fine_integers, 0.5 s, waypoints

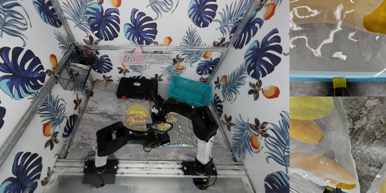R 275 -25 63, -18 39 -90, 10 -91 -41, 0. L 165 5 16, 36 6 -93, 14 -99 0, 11. Camera -122 48 878, 63 -1 -78, 1 -100 2
27481,-2493,6303,-27138,-1934,2101,0,16451,453,1619,-30486,-2143,-5787,1142

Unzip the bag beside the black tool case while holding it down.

27679,-2990,5523,-27460,-1702,1885,18,16667,-744,1619,-30500,-1894,-5694,0
